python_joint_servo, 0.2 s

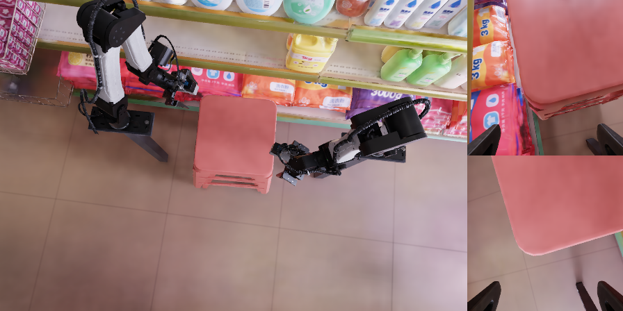R joints 112 110 21 26 14 37, -70 -144 74, 5 49 -87, 95 -28 -11, 94. L joints -27 116 19 25 41 73, 152 221 76, -9 -69 -72, -97 23 -10, 93. Camera -273 24 1147, 20 1 -98, 11 -99 1
right.servo_j([1.957, 1.921, 0.369, 0.450, 0.237, 0.644])
right.gripper.move(0.094)
left.servo_j([-0.465, 2.027, 0.326, 0.437, 0.712, 1.266])
left.gripper.move(0.093)

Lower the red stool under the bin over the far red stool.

right.servo_j([1.967, 1.898, 0.368, 0.394, 0.161, 0.644])
left.servo_j([-0.462, 2.009, 0.320, 0.405, 0.641, 1.321])
left.gripper.move(0.094)
